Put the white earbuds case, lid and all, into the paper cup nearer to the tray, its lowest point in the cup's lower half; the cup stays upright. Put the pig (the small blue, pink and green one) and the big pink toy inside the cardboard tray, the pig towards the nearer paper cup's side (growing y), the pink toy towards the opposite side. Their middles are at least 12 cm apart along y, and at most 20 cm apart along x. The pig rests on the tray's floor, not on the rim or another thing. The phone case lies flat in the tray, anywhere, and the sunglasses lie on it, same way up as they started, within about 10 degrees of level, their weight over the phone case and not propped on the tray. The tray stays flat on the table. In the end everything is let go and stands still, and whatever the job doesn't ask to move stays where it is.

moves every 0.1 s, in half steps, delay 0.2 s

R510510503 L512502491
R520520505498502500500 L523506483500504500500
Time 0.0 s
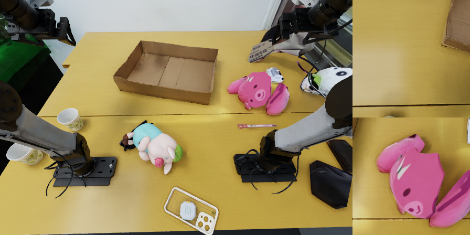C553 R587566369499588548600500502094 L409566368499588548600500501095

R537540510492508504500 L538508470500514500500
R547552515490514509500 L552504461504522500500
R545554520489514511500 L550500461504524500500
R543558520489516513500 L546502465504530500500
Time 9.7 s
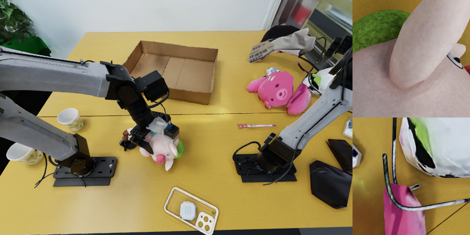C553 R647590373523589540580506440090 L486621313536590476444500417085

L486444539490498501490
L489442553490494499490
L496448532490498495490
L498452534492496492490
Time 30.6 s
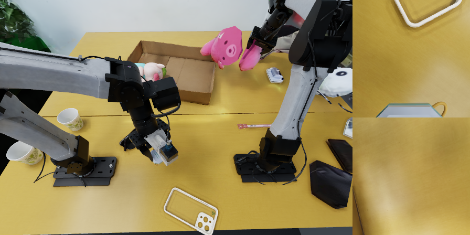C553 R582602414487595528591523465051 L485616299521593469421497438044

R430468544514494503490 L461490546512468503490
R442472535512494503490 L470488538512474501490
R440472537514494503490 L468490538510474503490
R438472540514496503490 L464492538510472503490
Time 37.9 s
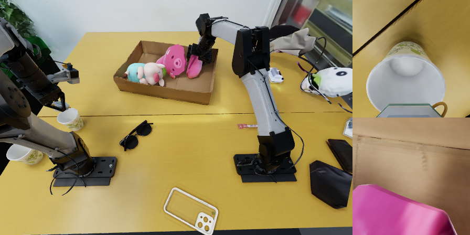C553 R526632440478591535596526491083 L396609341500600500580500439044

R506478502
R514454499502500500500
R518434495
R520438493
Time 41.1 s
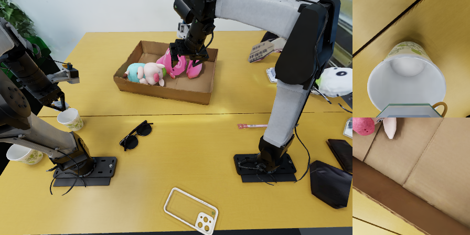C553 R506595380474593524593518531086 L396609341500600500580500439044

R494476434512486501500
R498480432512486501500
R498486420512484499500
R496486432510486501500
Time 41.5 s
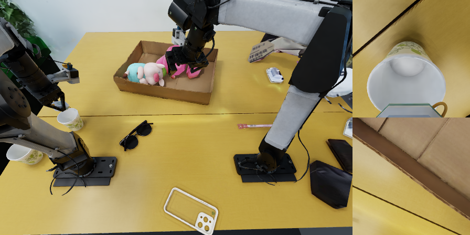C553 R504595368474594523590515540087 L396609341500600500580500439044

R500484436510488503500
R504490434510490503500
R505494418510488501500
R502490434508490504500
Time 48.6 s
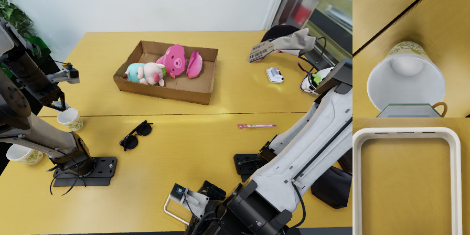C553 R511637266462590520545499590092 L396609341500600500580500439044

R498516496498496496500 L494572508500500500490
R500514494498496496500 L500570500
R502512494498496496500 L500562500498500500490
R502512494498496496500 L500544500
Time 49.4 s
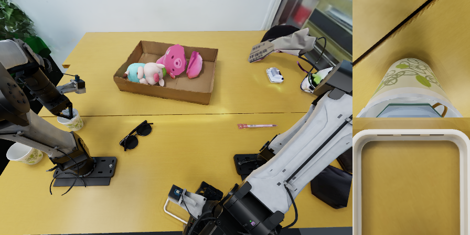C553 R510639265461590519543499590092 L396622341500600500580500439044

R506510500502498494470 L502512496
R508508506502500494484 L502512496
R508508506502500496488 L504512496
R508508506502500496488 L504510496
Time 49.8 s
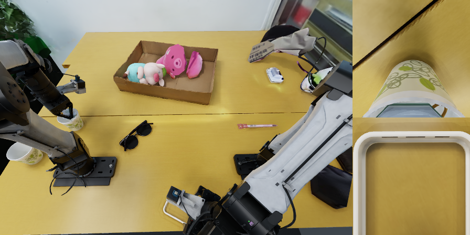C553 R509639264461590518542501591074 L396622342500600501580501439044

R510508505502500496488 L502506498
R510508505
R510508505
R510508505
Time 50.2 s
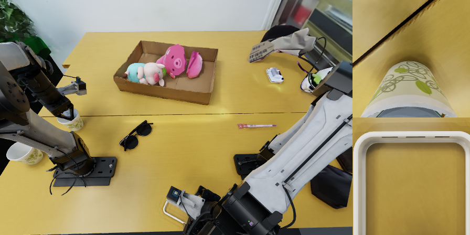C553 R509639264461590518542501591074 L396624341500600500580500439044

R510508505
R510498505 L500500498500500500514
R508488506 L500500498500500500509
R503462518 L502500498500500500505
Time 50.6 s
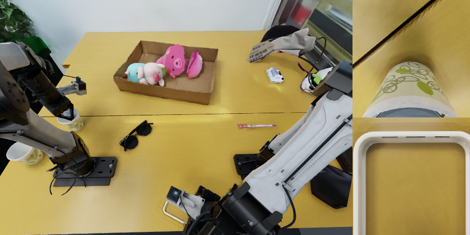C553 R509639264461590518542501591074 L396624341500600500580500439045

R498436532 L500500500
R498434532
R482430543 L500494500
R471436554498496506490 L500486500
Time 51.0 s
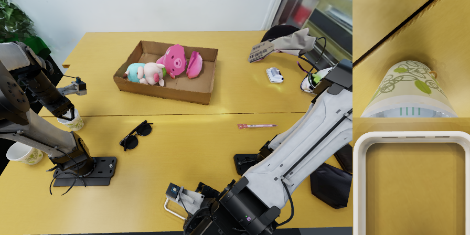C553 R510637268465592519543497590074 L396624341500600500580500439052

R465442562498494506490 L500482500
R462442566498492508490 L504456500
R462446564498486508490 L506432502
R465450552498486508490 L506428504
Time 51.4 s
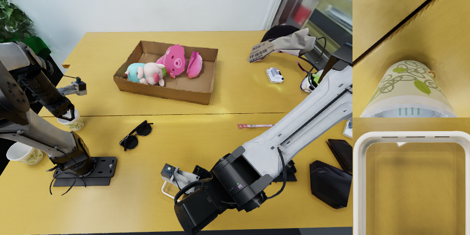C553 R507631278468592520544496590074 L396624341500600499580499439052

R463450554499484510490 L534434500
R459450554499482510490 L564446494
R459450546497484512490 L566456492500498496500
R453446553497484516490 L570464494506492494500
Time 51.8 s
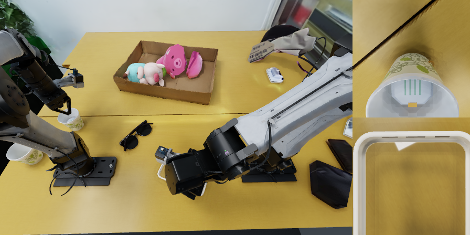C553 R504628289469593519541495591074 L398615343500600501578501438052

R451444553497482516490 L576474496511490489500
R451442551497484518490 L578480500515492487500
R447438559499484520490 L582490491517492483505
R449440561499482518490 L581498485515490481505
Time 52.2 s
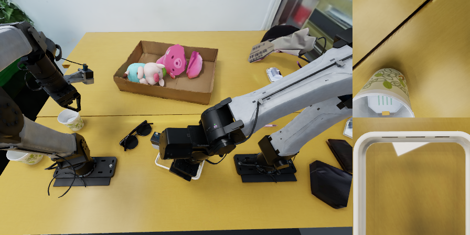C553 R501627300471594516537496593074 L409611343501600504577502436052

R451444561499484518490 L577500488515490481500
R456446567501482516490 L571500488517490481500
R462452568501482512490 L565500488517490483500
R466454570501482512490 L561500487517490483500
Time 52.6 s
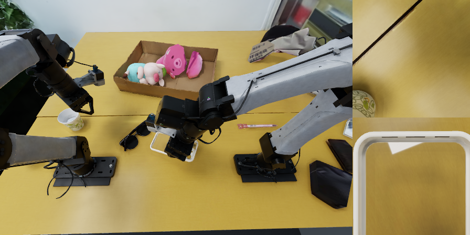C553 R497622310468594513534498594074 L420611340507599509577501436057

R470454572503482512490 L555498489517492485500
R476454571503480512490 L549500489515490485500
R478454575503480510490 L547500489515490485500
R484454577503480510490 L543498490513490485505
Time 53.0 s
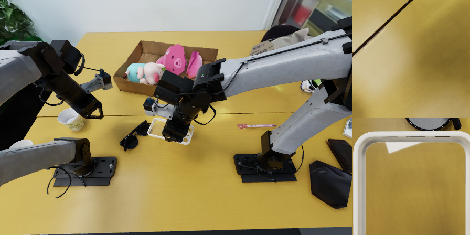C553 R494619324466593511529499596074 L430612335513598517577501436057

R488454577503480510490 L540496492513490485505
R492454577503480510490 L536496492513490487500
R489460549503484510490 L526496499511492489500
R493460548503484510490 L520496501510490491500
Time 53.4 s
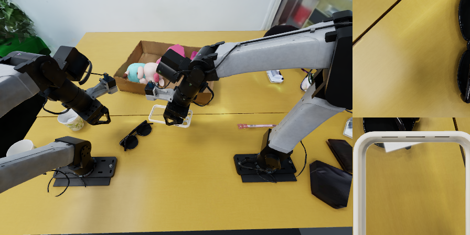C553 R494616339465593509524500597074 L437613332518596522577500436061

R501460554500484508490 L520496501512490493500
R502456572501482510490 L524498499512492493500
R501460560503488510490 L518496501512492493500
R505462552502484508490 L514494505512490493500
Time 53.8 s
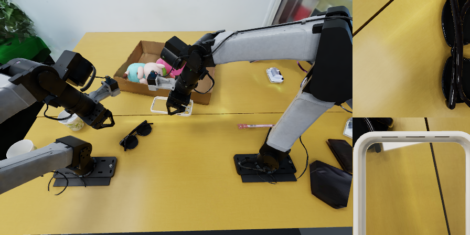C553 R496614349464593506519501598074 L441613329522594525577499436061

R511462551502482508490 L514496505512490493500
R514460567502482508490 L518496501514492493500
R513464557502488508490 L514494505512492493500
R515466551502486508490 L514492507512490493500
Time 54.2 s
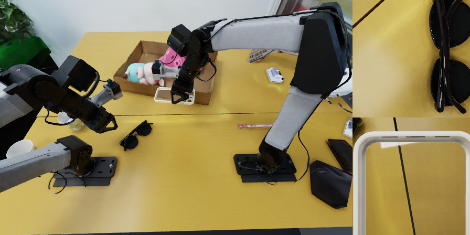C553 R499612360463593504515502599074 L443614327523593527577499436061

R517468551500484508490 L516492507512490493500
R520464565500482508490 L520494505514492493500
R517468553502486508490 L514492507512492493500
R519476549502486508490 L513492509512490493500
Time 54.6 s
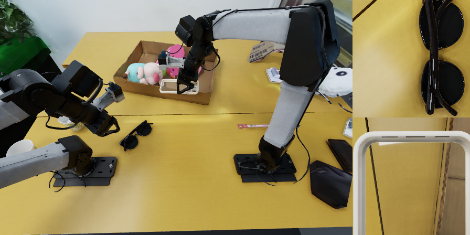C553 R503611369463593502511502599074 L445615325524593529577499436061

R521484549500484506490 L515490509512490491500
R522486563500484508490 L518492505514492491500
R517486551502488508490 L514492507512492491500
R518500543502488508490 L514492507512490491500
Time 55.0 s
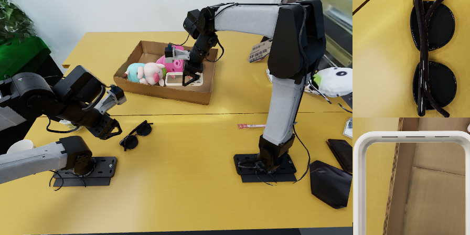C553 R508610382463593500506502600074 L448615323526592530577500436061

R512512539502486508490 L516490507512490491500
R511526549502484508490 L520492505512490491500
R506516540502488508490 L517490509510490491500
R502520528504492508490 L513490511510488491500
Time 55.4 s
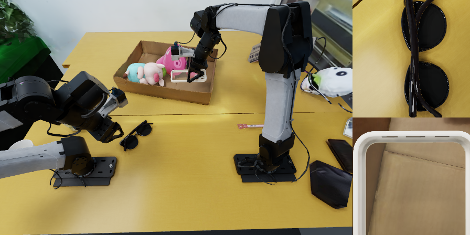C553 R513615390462593498501503600074 L449616321527591531576500435061

R491516517507492510490 L513490509510490493500
R485520513507494510490 L514492507510492493500
R486528509502496508490 L514492507508492494500
R488528509502496508490 L513492511508490494500
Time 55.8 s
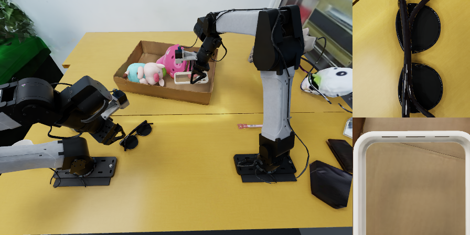C553 R516621395462593497498503600074 L451616320528590533577500436061

R488518509502498508490 L513492511508490496500
R488510507502498508490 L513494511508492496500
R488506507502500508490 L511492511508492496500
R488506503502500508490 L511492511508492494500
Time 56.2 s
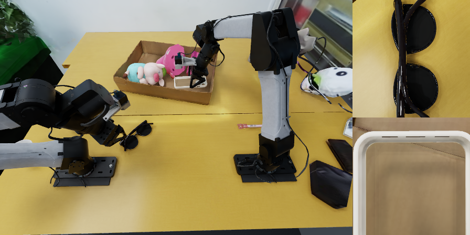C553 R516627395463593496496503600074 L452616319528590534577500436061

R488508501500500508490 L511492509506494494500
R488508501500500508490 L511494509506494496500
R488502503502500508490 L511492511506496496500
R490496503500500506490 L509492512506496496500
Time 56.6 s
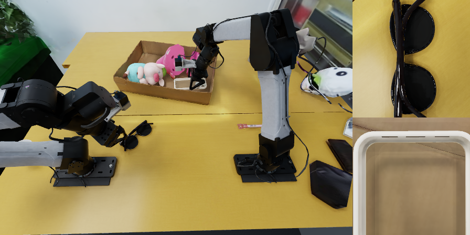C553 R516630395462593496496503600074 L452616319528590534578500437061

R490490503500500506490 L509492512508496496500
R488488503500500506490 L509492512508496496500
R488484505502500506490 L507492510506496496500
R488484505502500508490 L504494508
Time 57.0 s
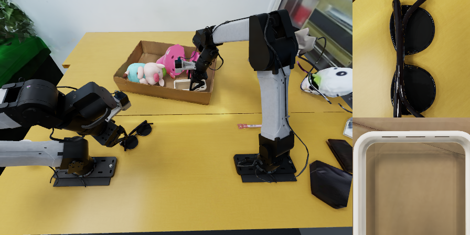C553 R516632395462592495496503600074 L453616319528590535578500438061

R490484505502500506490 L502496504
R490486505502500506490
R494486504
R496488504
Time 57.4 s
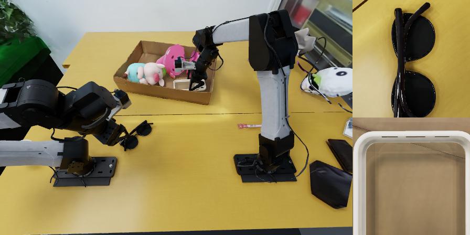C553 R515632395461592495495503600074 L453615320528588537579500439061

R498490504
R498492504
R500492502
R500494502
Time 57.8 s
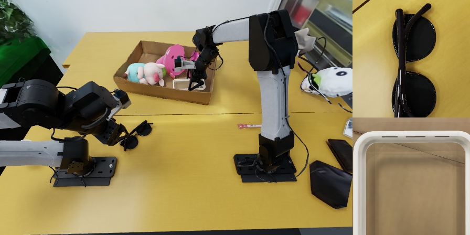C553 R515631395460591495495503600074 L453615320528588537579500439061

R500494500
R500494500
R500496500
R500496500
R500496500
R500496500
R500496500
R500496500
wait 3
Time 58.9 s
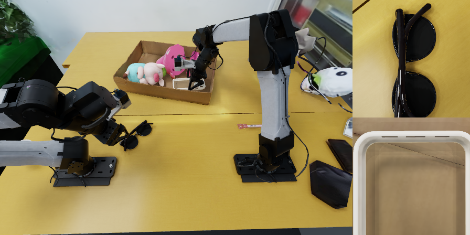C553 R515631396459591496495502600074 L453615320528588537579500439061

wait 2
R500508504502500500490 L525502509501502490500
R498516508504500502490 L549504519503502480500
R500528506 L552532529505502482500
R504542498 L544562536504504492500
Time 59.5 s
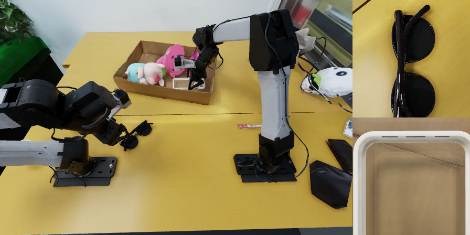C553 R514630396459591497495501600074 L455615321530588538579499439061

R508542494 L532564528502504498500
R506542494498500498490 L528564527502506500500
R506544496496500498490 L525564525502506498500
R506542496 L519560523
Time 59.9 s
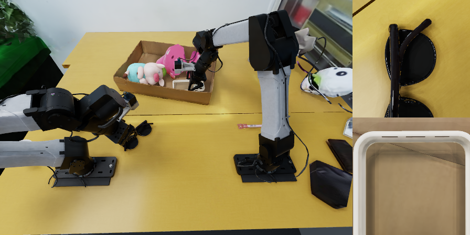C553 R515634396458591498495500600074 L459623325530587538580498440061

R508544492494500496490 L517550519502506498500
R509542489492500496490 L519534517504506496500
R509538489492500496490 L517530513502506496500
R507536490492500496490 L509528510
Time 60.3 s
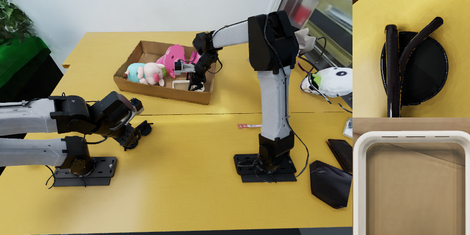C553 R514635396458591499495499600074 L460632328528589537580500440061

R507536490492500496490 L502528506500502500500
R507536490492500496514 L502520502
R507536490492500494514 L502514500
R507534490492500496511 L500510498
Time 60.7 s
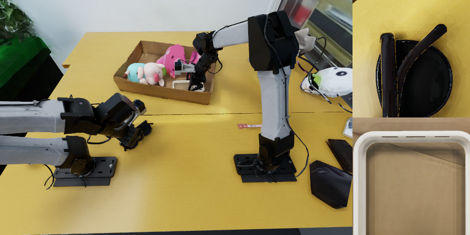C553 R514635397458591499495498600075 L461635329528589537580500439061

R508530492494500496500 L498510498
R506522492496500496500 L496510498
R506522492496500494500 L496508498
R506520494496500494500 L500504500
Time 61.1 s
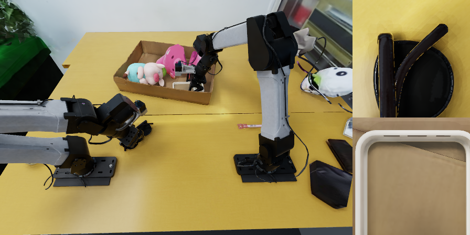C553 R515637396457590498496500600087 L461637329527589537580501439061

R508520496496500494500
R510510495498500494500
R510500495498500492500
R510470495498502492500
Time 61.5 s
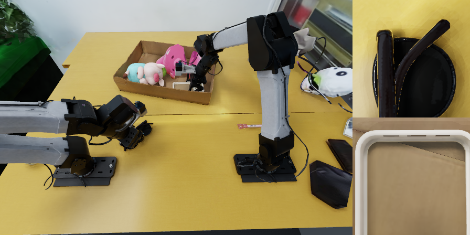C553 R515637396456590498496501600087 L461637329528589537579501439061

R510442497498504492500
R508430498500504492500
R512406501502516496500 L498500498498500500460
R518390501504528498500 L498500498500500500460
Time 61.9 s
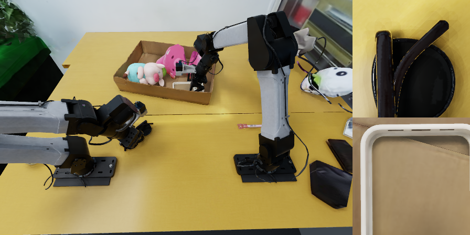C553 R516636396459591496496503600087 L461637329528589537579501439061

R520382501506532500500 L498500498500500500468
R532368504510542501500 L498502500500500500478
R544370504512548501500 L498502500500500502478
R562386501510556499500 L498502500498500502478
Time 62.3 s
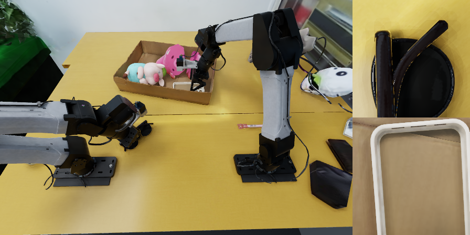C553 R518629394462592497506506600087 L461637329529589537579500438033

R576400494506560498500
R580416492506560498500 L498492500
R584422491506560500500 L500484500
R583424487508560500500 L502458502
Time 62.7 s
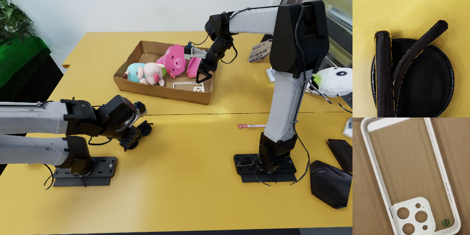C553 R526618394463593507528504596087 L461637329529589537579500438033

R581422487510560499500 L506434506
R573422484510556499505 L527420523502504498490
R567424482510554499505 L540422534502508498490
R555434483508544500500 L538444532500510502490
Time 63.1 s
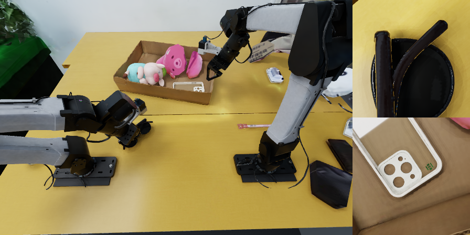C553 R541612391470594516557504582088 L462632330528589536579500438033

R553436479508544500500 L546454533498518504490
R555436475508544500500 L552454537498524502490
R551436475510540499500 L554450539500524498490
R555432473510542499500 L562448543502528496490
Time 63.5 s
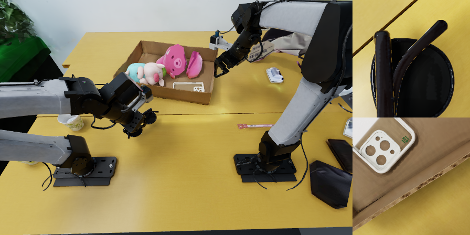C553 R549607388476595521574504568092 L468624336528589535576501435033

R556430471510546497500 L566452542500532496490
R550438471508540498500 L558458537500528498490
R552436467508544498500 L560458541500528496490
R556434463508546500500 L560458543500530496490
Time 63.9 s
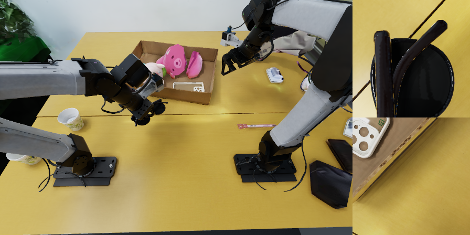C553 R557602384482595525586502552092 L476617343532589531568501427033

R548440467508540500500 L550464537500526498490
R554436461508544498500 L554466541500526498490
R556434457508548498500 L556466541500528498490
R546438465510538497500 L546472533500524498490
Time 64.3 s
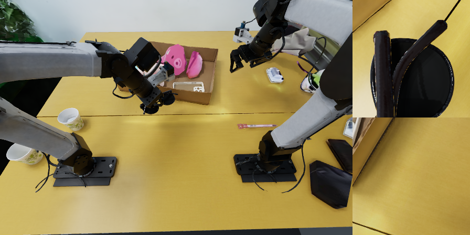C553 R564598381488595527593502536092 L484613350536589528560501420033

R552430461512536497500 L542476534500524496490
R556424457512534497500 L540478532498524498490
R558422459512534497500 L542478536498522498490
R548422461514524497500 L548478543498524498490
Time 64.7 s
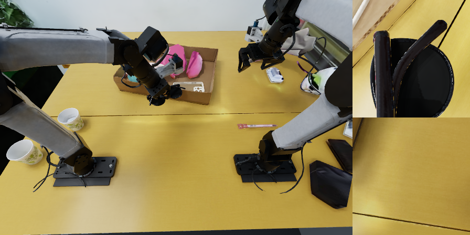C553 R570595375494596526598502518092 L490609356538589524551501414033

R538430464514516497500 L549478547498526498490
R525442473514508497500 L551480553498528498490
R515450483514504497500 L549484555498528498490
R506454492516500497500 L545490550496528498490
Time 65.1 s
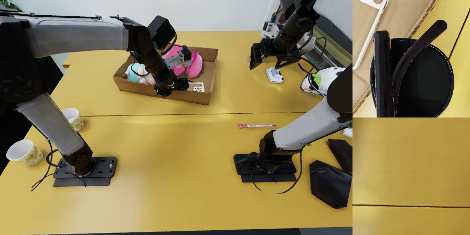C553 R579589369498597526600501504092 L498606365541589520542501409033

R504456496516500497500 L543492546496528498490
R504456498518500497500 L539498544496528498490
R504456498518500497500 L536500540496526498490
R504460498516500497500 L536508540494526498490
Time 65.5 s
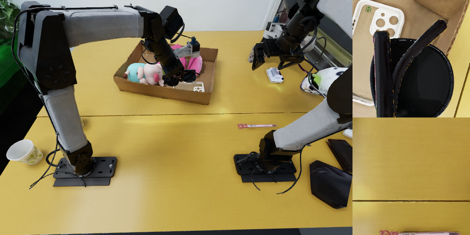C553 R579588368498597525600501502092 L505605376543589516531502405033

R502474500510500497500 L536512538494526498490
R502492500 L536528540494526498490
R502504502 L534540536494528498490
R502506500 L523534521492522498490
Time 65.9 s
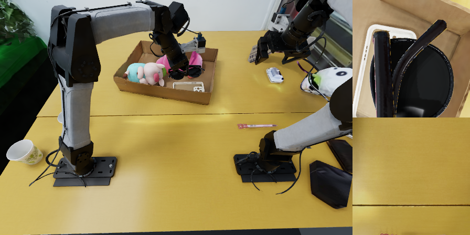C553 R580583368499594533600501502092 L510605384544589512522502402033

R500506502 L517540509494518498490
R500504502 L514538501494514498490
R500504500 L516538501496512496490
R500504500 L516542505496512496490
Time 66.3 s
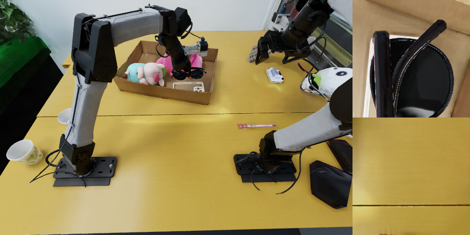C553 R580582368499594533600500502092 L513612390544590506511501401033

R500504500 L516540507496510494490
R500504502 L514534507496508494490
R498504500 L514528505496506494490
R498504500 L512526501496504496490
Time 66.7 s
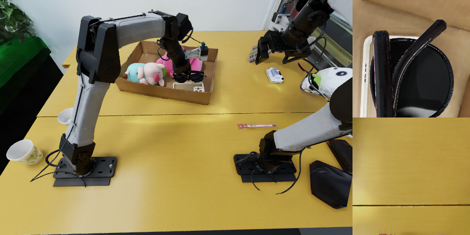C553 R580582368500594533600500502092 L514617391544590504507501400033

L512526499496504496490
L512530497496504496490
L510534495494504496490
L510532493494504496490
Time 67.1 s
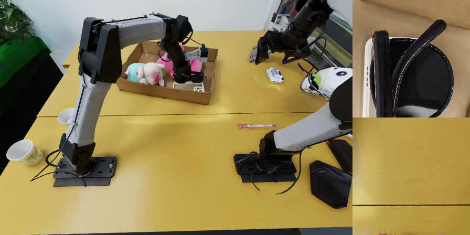C553 R580583368499595533600500502092 L514618392544590504506502400033

L510524495494502496490
L510518495494502496490
L510516495494502496490
L510516495494502496490
